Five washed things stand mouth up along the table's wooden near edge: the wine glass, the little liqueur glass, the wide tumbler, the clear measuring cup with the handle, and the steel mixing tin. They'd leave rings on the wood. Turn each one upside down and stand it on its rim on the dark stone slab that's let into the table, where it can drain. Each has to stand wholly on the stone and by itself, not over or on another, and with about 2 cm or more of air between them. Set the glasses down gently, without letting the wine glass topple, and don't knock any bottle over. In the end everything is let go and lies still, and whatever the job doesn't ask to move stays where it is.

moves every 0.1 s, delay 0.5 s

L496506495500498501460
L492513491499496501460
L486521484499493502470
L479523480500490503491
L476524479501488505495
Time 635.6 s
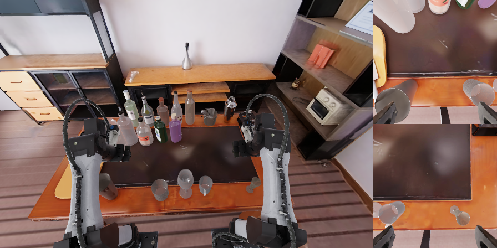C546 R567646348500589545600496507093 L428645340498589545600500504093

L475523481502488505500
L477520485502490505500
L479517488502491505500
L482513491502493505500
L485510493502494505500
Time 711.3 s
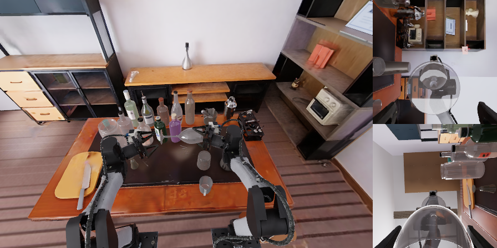C546 R507642370407504538503600497074 L467640360583499556498400501092

R501495499
R501495499
R501495498
R501495499
R500495499 L502499500500499501500
R500496499 L503498501500498502500
R500496499 L505499503
R500497499 L505499504500497502500
R500498499 L504500505500497502500
L504501506500497501500
L504501506500497501500
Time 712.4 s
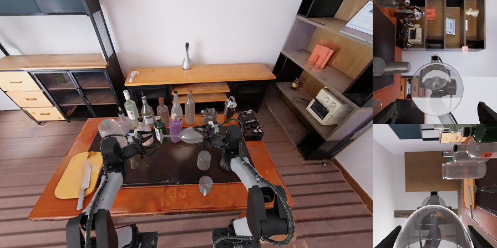C546 R507641370407503538502600498074 L468640360584500555499400502092

R500499499500500500490 L504503507500497501500
L504503508500497501500
L504502509500497501500
L503502508500497501500
L503501508501497501500
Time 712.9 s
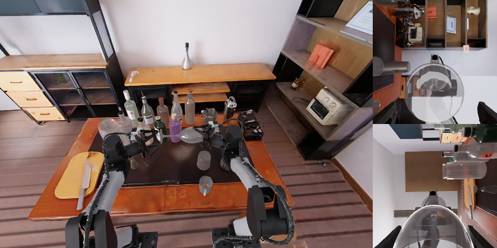C546 R507641370407503538502600499074 L471639361584500555500400501092

L504502508501497501500
L504502508501497501500
L504500508501497501500
L504499508502497501500
L503499508502497501500
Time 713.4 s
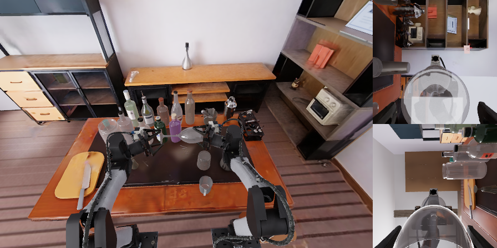C546 R507641370407503538502600499074 L473639362584501555500400502092

L503500508501497501500
L502500508501497501500
L500499506502497501500
L499500504501497501500
L498501503
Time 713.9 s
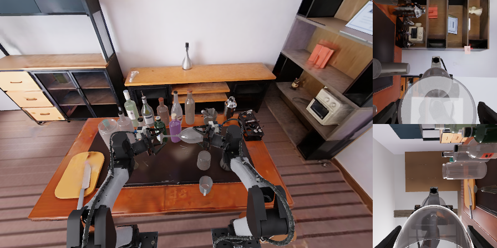C546 R507641370407503538502600499074 L476640364584501555500400503092

L498501503
L498500503
L498501503
L498500503
L498501503
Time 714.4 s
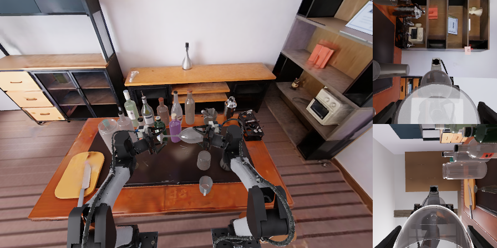C546 R507641370407502538502600499074 L477640366583502555500400503092

L498501502
L498501502
L498501502
L498501502
L498501502
L499501502
L499501501
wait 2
L500501500500500500460
L500501500500500500460
L500501500500500500460
